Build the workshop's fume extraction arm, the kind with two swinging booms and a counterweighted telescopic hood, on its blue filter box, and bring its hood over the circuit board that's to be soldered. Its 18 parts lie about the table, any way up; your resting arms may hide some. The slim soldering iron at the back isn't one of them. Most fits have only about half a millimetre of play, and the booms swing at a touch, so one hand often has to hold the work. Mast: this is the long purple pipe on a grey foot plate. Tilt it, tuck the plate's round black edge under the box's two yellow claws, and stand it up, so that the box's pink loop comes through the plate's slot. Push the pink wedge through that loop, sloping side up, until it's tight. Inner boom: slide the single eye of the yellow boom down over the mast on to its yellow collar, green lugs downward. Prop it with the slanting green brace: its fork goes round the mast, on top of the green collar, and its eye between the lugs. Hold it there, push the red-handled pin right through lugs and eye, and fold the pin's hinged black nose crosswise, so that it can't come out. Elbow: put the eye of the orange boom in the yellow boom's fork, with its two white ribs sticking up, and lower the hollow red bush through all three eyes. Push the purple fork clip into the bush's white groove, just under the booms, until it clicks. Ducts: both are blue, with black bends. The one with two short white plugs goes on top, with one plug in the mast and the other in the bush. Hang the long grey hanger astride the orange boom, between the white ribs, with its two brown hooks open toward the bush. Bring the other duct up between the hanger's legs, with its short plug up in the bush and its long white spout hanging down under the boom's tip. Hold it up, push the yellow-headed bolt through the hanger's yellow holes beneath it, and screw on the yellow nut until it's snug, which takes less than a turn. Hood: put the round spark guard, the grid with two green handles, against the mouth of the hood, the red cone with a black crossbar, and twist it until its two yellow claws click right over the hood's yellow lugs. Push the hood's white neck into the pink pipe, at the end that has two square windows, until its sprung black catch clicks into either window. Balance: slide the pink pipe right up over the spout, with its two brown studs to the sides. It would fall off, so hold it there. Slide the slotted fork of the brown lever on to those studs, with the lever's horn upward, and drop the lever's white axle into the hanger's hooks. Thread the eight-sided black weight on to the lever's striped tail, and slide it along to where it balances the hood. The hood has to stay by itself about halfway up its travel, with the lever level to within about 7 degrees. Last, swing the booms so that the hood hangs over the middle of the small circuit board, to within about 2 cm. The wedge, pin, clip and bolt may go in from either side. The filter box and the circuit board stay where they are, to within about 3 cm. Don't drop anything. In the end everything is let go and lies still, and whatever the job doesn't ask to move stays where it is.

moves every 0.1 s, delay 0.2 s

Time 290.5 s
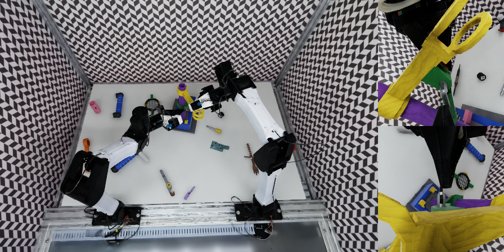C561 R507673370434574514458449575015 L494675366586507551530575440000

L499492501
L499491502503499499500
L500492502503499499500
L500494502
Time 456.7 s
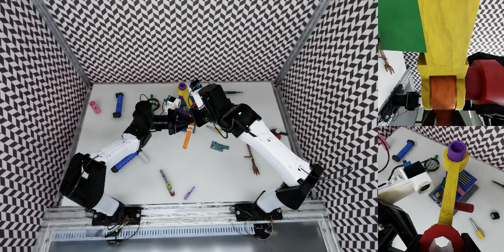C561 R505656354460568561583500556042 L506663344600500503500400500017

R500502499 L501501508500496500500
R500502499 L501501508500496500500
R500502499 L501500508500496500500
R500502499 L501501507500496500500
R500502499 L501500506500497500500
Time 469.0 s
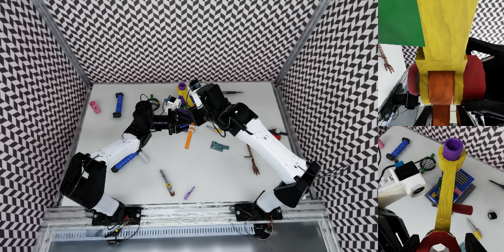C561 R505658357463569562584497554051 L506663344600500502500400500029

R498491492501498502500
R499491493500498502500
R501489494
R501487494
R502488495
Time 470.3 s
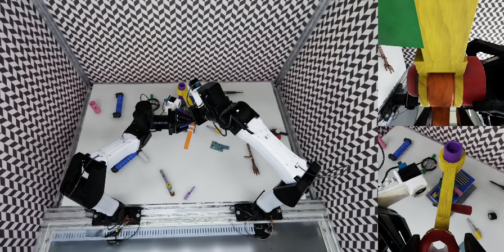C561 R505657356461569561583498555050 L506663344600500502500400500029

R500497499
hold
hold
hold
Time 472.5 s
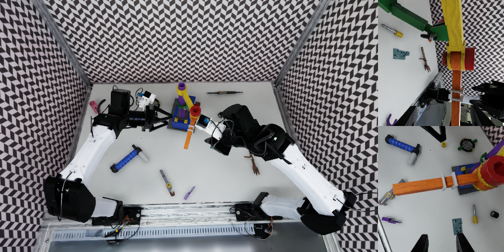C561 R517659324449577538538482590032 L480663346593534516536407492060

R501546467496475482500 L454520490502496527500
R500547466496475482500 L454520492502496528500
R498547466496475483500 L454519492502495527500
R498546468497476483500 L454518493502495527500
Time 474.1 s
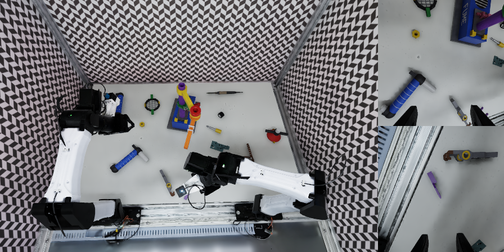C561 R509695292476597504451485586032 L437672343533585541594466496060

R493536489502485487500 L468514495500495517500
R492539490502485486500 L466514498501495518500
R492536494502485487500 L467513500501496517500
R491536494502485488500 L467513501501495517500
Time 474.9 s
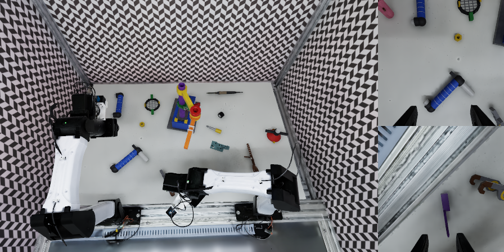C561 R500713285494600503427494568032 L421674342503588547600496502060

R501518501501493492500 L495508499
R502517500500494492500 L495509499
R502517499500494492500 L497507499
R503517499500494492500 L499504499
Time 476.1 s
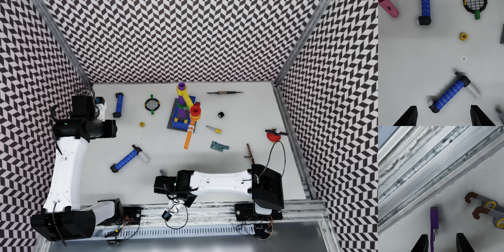C561 R495719285498600504419496558032 L419676342500589547600498503060

R508505500500499495500
R506502499500499497500
R505501499
R503501499
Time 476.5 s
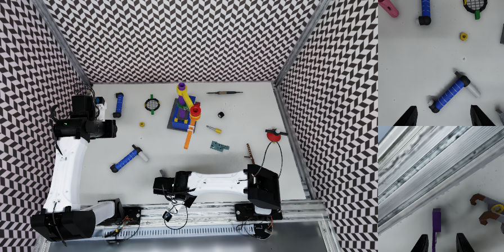C561 R496721285502600505418499558032 L419676342500589547600498503060

R502501500
hold
hold
hold
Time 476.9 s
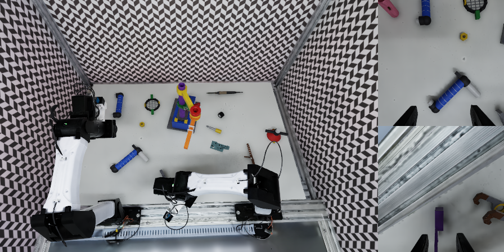C561 R497721285503600505418500557032 L419676342500589546600498503060

R502507500500501500500
R503514499500502500500
R504520500
R502521500500503500500
R498516501500503501500
R496513502500503502500
R496512503500503502500
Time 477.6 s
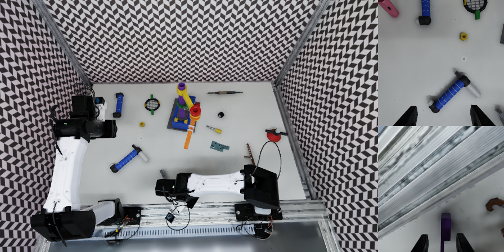C561 R499726285506600504418502557032 L419676342500589546600498503060

R498513502500503502500
R499512503500503502500
R499512502500503502500
R498511503500503502500
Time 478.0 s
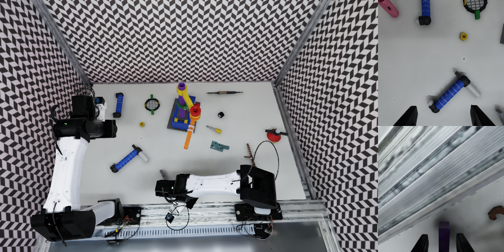C561 R499729285506600505418502557032 L419676342500589546600498503060

R498511503
R499509502
R499506502
R499504502
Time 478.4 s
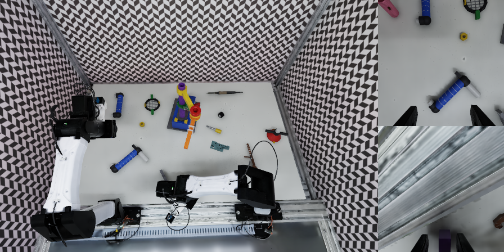C561 R498732285505600505418502557032 L419676342500589546600498503060

R499503502
R499504501
R500504502
R500503501
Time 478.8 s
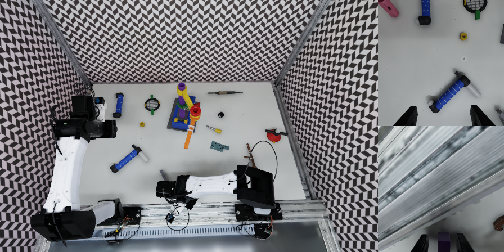C561 R498732285505600505418501558032 L419676342500589546600498503060

R500502501
hold
hold
hold
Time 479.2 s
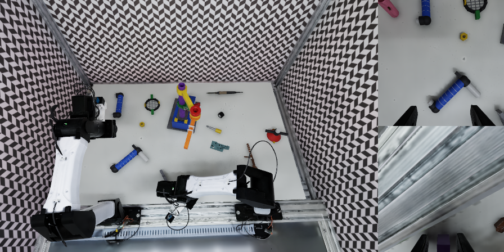C561 R498733285504600505419501559032 L419676342500589546600498503060

hold
R501500499499499500468
R501500499499499500468
R500500500499499500488
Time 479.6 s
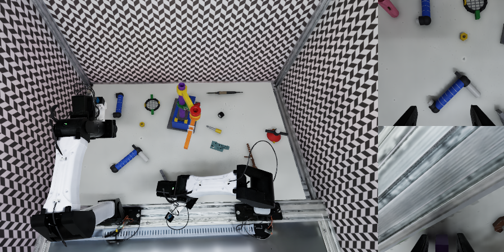C561 R498733285504600505419500559022 L419676342500589546600498503060

R500500499500500500490
R500500499500500500490
R500500500500499500490
R500500500
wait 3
R500493500 L514496500501502500500
R501486500 L529492501502505500500
R501486500 L527492501503505500500
R500479501502502500490 L528488502504504499500
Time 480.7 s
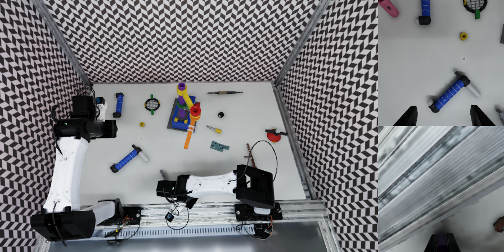C561 R498733285504600505420501559011 L421676342501589546600499502060

R496472504505504502490 L529484503506502499500
R494466506508505503490 L538481504507504499500
R494469506508505503490 L528482505506502498500
R495467507511506503490 L525480506507501498500
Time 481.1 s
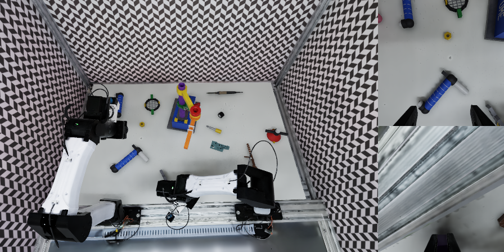C561 R499732285507600504420503560011 L430676341504588547600498494060

R496466508513508503490 L528480507507501498500
R496462510516510504490 L539479507508504499500
R496466509513508505490 L529483508506502498500
R495463509515507505490 L527485510506501499500
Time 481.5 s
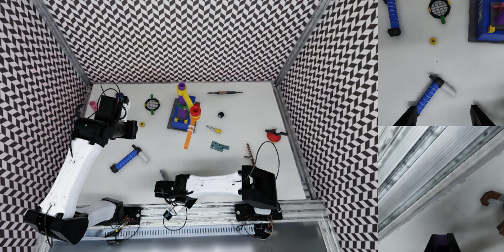C561 R498726287506599513424497565011 L443671341509586550599497486060

R495461509517506504490 L530485512506501499500
R494455509519506504490 L541481511507504498500
R495461508515505504490 L531484511507502498500
R498464507514501501490 L529484511507501498500
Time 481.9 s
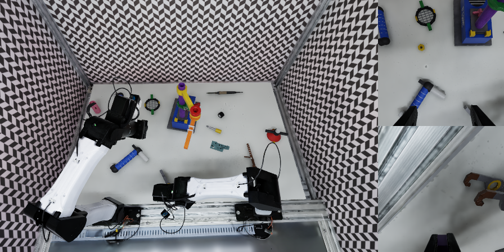C561 R497719289506597524428487569011 L453668341513584552598498479060

R500466506515497498490 L533483511507502498500
R498465503516493496490 L543480512508504497500
R499472503513494497490 L532484511507503497500
R501480504511493494490 L531485511507502497500
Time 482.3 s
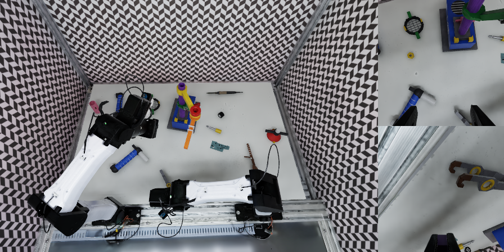C561 R496712290505593535428479566011 L464665342517582555596498473060

R503486505510491491490 L534483511507502497500
R502486503509488489490 L545479512508504497500
R500487502508490491490 L535484511507503497500
R501487503507489491490 L534485511507502497500
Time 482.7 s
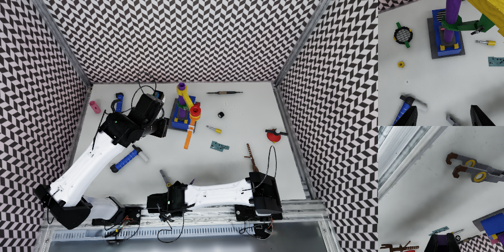C561 R496708290508590543423478560011 L474661343522579557594498467060

R502489504507488490490 L535484510507503498500
R503489504508486488490 L545480510508505497500
R502489503507489490490 L535485509506503497500
R502489503507489490490 L534486509506503497500
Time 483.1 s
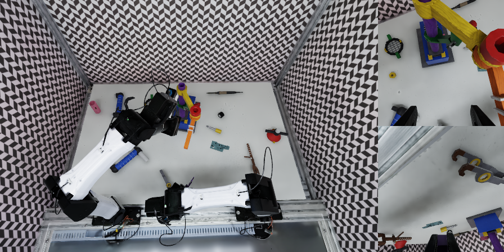C561 R497707290511587548416483552011 L485658344526577559592498461060

R503489505507488489490 L537484509507503497500
R504489506507486487490 L546481509508505497500
R503490505506489490490 L536487507506504498500
R504489507508487487490 L520492508504501499500
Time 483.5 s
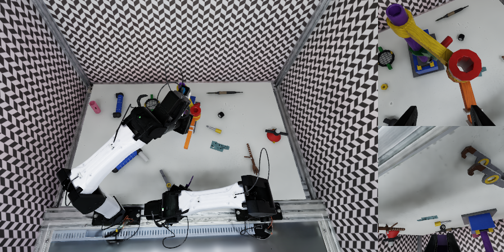C561 R498707290515584552410490543011 L496654345531574560590499455060

R506488509509484484490 L508495508503499499500
R509488513511481480490 L505494507503499499500
R511487517512480478490 L505496507503499499500
R515485523515481477490 L505496507503499499500
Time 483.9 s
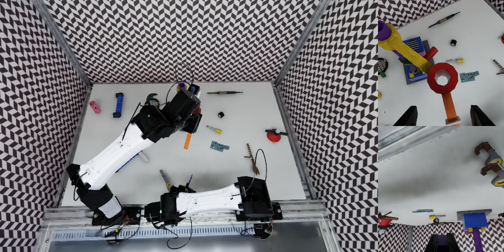C561 R499708292519580557405499533011 L502653345534572561588498453060

R520485527517482476490 L505497506
R523481534521484478490 L504497505
R524477540524486481490 L503498503
R523472544527491491490 L502498501
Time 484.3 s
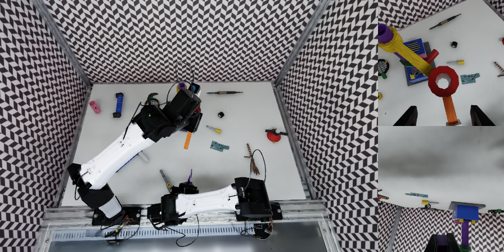C561 R503707297522569569403513518011 L502652346533571562589499454060

R520467545529494501490 L501498501
R514465539528498512490
R509466534527500518490
R507470528525502522490
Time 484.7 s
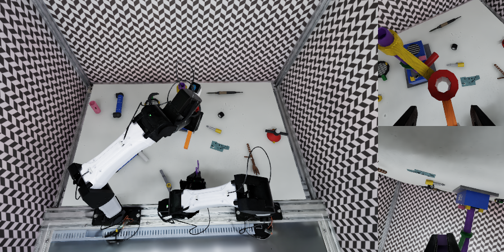C561 R512705309525550583404522516011 L503652347534570563589499454060

R507474525523504524490
R507476522522505526490
R506477520521506528490
R507478517520506529490
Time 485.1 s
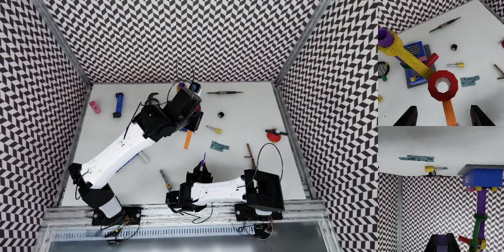C561 R516701316522540589403504522011 L503651347534570563589499454060

R507479516519506529490
R506479515518507529490
R506480515518507529490
R506481514518507530490
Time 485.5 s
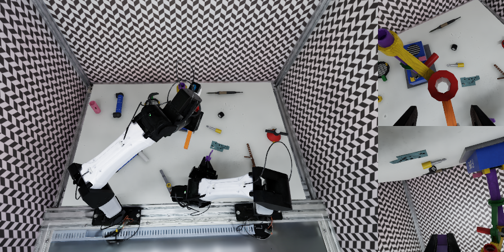C561 R520700322520533592408474530011 L503652347534570563589499454060

R507482513518508530490
R506481512517508530490
R505481512517508531490
R506482511517508531490
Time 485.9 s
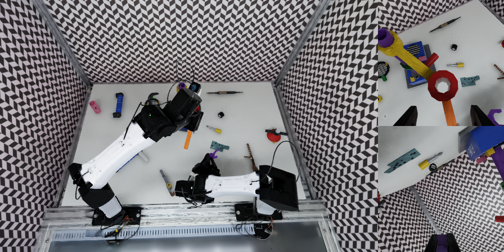C561 R523699325521530593421450534011 L503652347534570563589499454060

R506482511517508531490
R505482511517509531490
R505483510517509531490
R503482508514507524490
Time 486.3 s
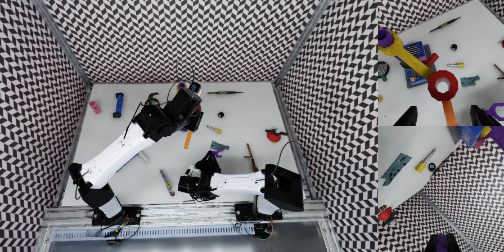C561 R525699328522528593437431535011 L503652347534570563589499454060

R503483507514506523490
R504482507514507524490
R504483507513506521490
R504483507514507523490
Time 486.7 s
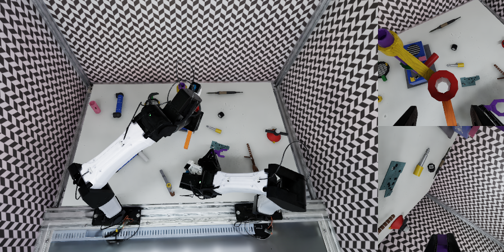C561 R527700330523527593458416535011 L503652347534570563589499454060

R505483508515508525490
R504483507514507522490
R502482505512505516490
R500482503510503511490
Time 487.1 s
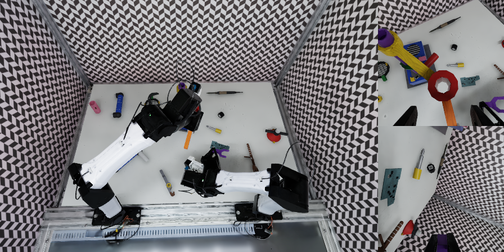C561 R529700332524527593475409533011 L503652347534570563589499454060

R500482502509502508490
R500482502509502506490
R501482502508502506490
R501485502507502504490
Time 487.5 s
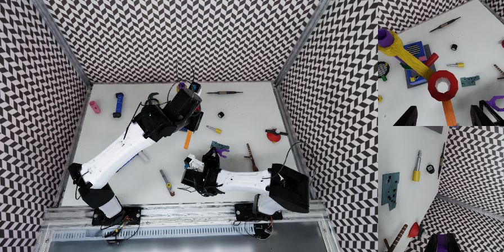C561 R529700332524527593483406531011 L503652347534570563589499454060

R500489501505501503490
R499494501503501501490
R499497501
R498499501
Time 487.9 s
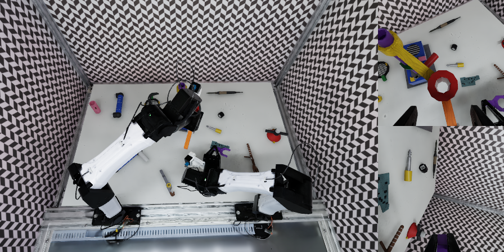C561 R530696332525522594487404526011 L503652347534570563589499454060

R498499500
R498500500
hold
hold
